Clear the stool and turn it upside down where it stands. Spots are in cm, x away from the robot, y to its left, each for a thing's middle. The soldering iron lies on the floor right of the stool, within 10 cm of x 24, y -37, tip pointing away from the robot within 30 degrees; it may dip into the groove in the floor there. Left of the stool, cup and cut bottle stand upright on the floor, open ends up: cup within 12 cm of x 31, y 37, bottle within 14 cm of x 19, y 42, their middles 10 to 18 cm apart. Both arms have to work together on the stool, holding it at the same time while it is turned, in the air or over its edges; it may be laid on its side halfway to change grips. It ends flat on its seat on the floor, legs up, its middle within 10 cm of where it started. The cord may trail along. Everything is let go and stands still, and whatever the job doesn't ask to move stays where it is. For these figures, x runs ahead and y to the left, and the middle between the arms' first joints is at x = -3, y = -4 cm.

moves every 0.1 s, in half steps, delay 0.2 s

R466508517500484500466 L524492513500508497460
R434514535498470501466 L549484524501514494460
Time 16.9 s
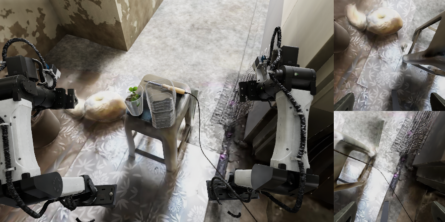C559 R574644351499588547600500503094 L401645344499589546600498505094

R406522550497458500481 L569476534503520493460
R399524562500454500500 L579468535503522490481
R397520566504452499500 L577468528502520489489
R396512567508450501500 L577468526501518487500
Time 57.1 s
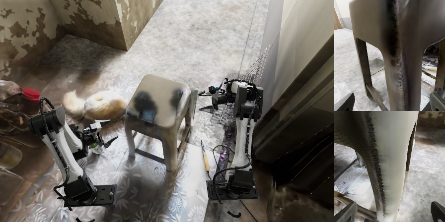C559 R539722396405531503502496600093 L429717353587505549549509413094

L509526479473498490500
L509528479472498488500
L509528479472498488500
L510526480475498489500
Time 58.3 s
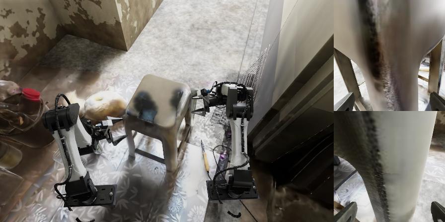C559 R526726393403523495495499600093 L443718355593507535534510407094

R465494513506500518500 L529544509468488503500
R477494512505500514500 L517544503470488502500
R487494512505500511500 L505544497470488499500
R497492512506502508500 L497542492470488499500
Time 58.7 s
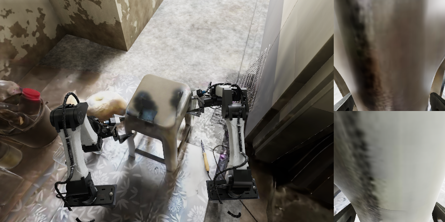C559 R520725392402516493493498600093 L450719358594510534533509406094

R500492510503502508500 L496540491470488499500
R501492504502502506500 L496540491472490498500
R501492504502502506500 L497540490472490498500
R500492503499502506500 L496538488472490498500
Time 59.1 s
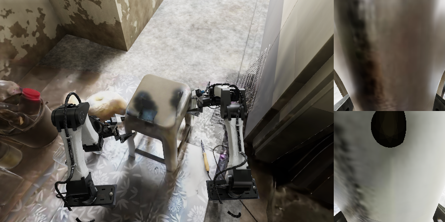C559 R518726394401515493492496600093 L451720359593511535534508406094

R501492504501502504500 L496538488473490500500
R501492504501502504500 L496540488473492500500
R501492504502502506500 L498540487473492500500
R500492503501502504500 L498540487473492500500
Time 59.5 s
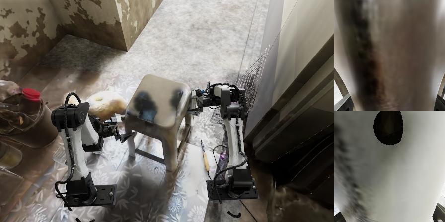C559 R518726394401514493492496600093 L451720359593511535535507406094

R501492504501502504500 L496538488473492500500
R501492504502502506500 L496538488473492500500
R501492504502502506500 L498540487473492500500
R501492504502502506500 L498538487473492500500
R500492503501502504500 L496538488473492500500
R500492503 L498538487473492500500
R501494502 L498538487473492500500
R501494502 L496538488473492500500
R501494502 L498538487473492500500
R501494502 L498538487473492500500
R501494502 L498538487473492500500
R501496502 L498538487473492500500
L496538488473492500500
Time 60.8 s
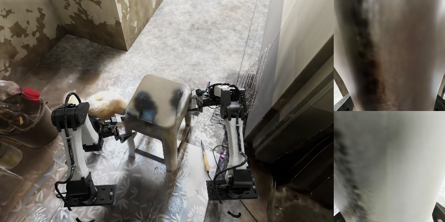C559 R518725394401514493493496600093 L451720359593511535535507406094

L498536487474492499500
L500532486479494498500
L500528486482496498500
L501522487484496499500
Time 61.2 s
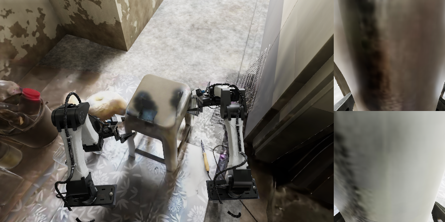C559 R518725394401513494493496600093 L450721359592512537537504407094

L501518487486496498500
R501496502 L501518487486496498500
R501496502 L501516487486498498500
R500496503 L499514488489498498500
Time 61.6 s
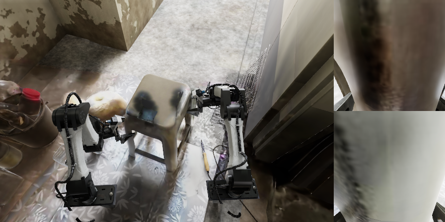C559 R518725394401513494493496600093 L450722359592513537537502407094

R500496503 L501514487489498498500
R500496503 L501514487489498498500
R501496502501500502495 L501514487489498498495
R501496502501500502495 L499514488489498498495
R500496503501500502490 L501514487489498498490
R498496501500500500490 L500512490490498500490
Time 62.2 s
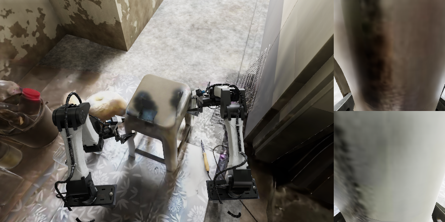C559 R518725394401512494493496600091 L450723359592513537537501407091

R498486501500500500490 L500502493492498499490
R501478502502500499490 L500492493492498499490
R501440504504500499490 L500460493493498500492
R500402507507500500490 L501428494493498500493
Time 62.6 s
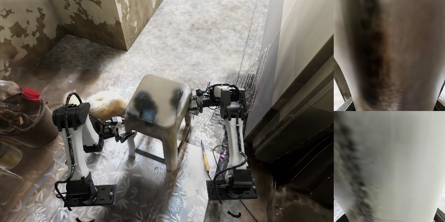C559 R518725393401512494494498600077 L450723359592513537538500407078

R500360507507500500490 L499390496493500497495
R499322513510500500495 L498366501498500497495
R499310516515500504495 L500368503502504496505
R498316514515500504495 L500378503504504495500
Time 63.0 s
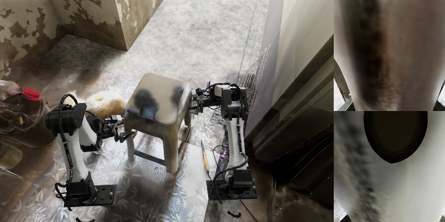C559 R518721392401514493493503600073 L451715357591517538539495408078

R500352510511500505505 L499412498501504494500
R500380507509500506500 L499438496499504496500
R500400507509500506500 L500458497
R500410507512502506500 L499466498502504496500
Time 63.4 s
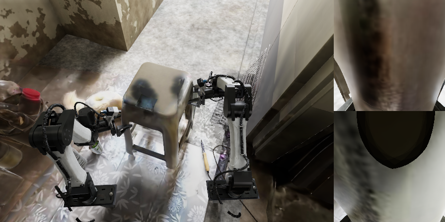C559 R518705393401514493493501600072 L451701358591516539540496408078

R500414510515502507500 L500466500507504495500
R500416510517502507500 L500464503508504497500
R501414512519502509500 L500464503510504497500
R501414512519502509500 L500462503510504497500
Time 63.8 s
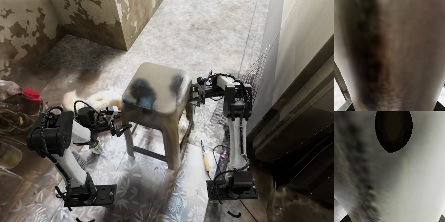C559 R518704393402515492492505600073 L451700357591518538540493409078

R501414512520502510500 L500462503512504496500
R501414512520502510500 L500462503512504496500
R506408501510502507500 L504450495504506492500
R511404492502504506500 L509438489496506488500
R519398479487506502500 L514424482482508481500
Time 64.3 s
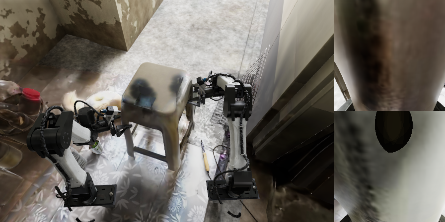C559 R518704392402516491492506600072 L451700357591518538540492409078

R525394470476508500500 L518414480471508477500
R529400472466510497500 L519414489460508472500
R529410475459512498500 L518420497453508469500
R527424483454514498500 L515428514449508470500
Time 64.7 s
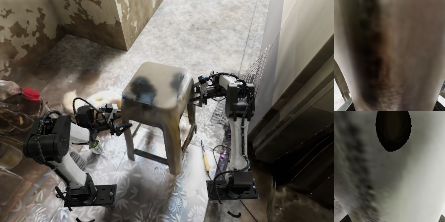C559 R520701390402517491494514599072 L452696355592517536539484409078

R526430491451516501500 L513428528447508471500
R523432501452518502500 L509432540447506471500
R518434504451518503500 L508440546446506472500
R516442508450518502500 L506456553443508475500
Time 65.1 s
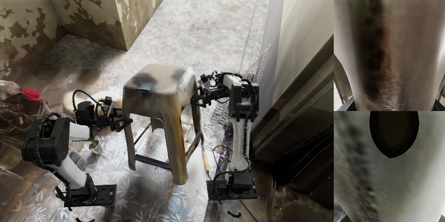C559 R524700386403521491500540591072 L455689357594513531534457416078

R514446512448518503500 L505466555441508476500
R508454519446518504500 L503474562439506477500
R502460523446518504500 L501480563438504478500
R497468530446518507500 L498488566436504482500
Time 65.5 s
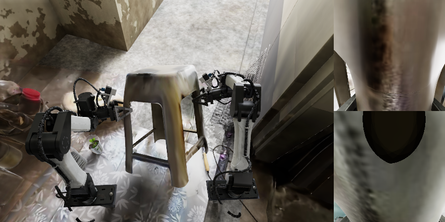C559 R527700386403522493508562578072 L455685365596510527527435429078

R494478536446520507500 L496494570434502483500
R488486538444518508500 L491502570432498485500
R484494536443518509500 L487510568431498486500
R480496534441516510500 L485514565429496487500
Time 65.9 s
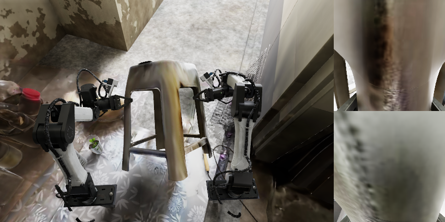C559 R529702389403524495517580558072 L455686376597509523520418447078

R476496532441516510500 L484514563427496488500
R471494531443514509500 L481518556427494488500
R467494529443514509500 L477520554427494488500
R463494527443512509500 L474524546427492488500
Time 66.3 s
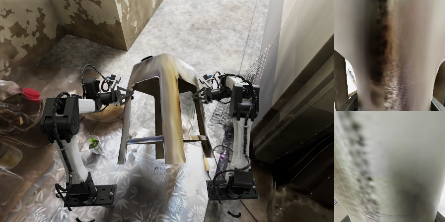C559 R529709392403525495522592532071 L454691386597511522518406472078

R461494525443512509500 L473526541426492489500
R462494522443510509500 L473528531426490489500
R463492517444510511500 L473530524426490489500
R464490511443510509500 L473530514425490488500
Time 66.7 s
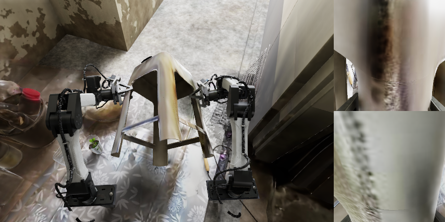C559 R526715394404526494526597503071 L451697394596516524517401500078

R464486504443510509500 L474532509423490486500
R464484501441510508500 L473532500422490484500
R465482503444510508500 L474530494424490483500
R466482500444510508500 L477528485424488483500
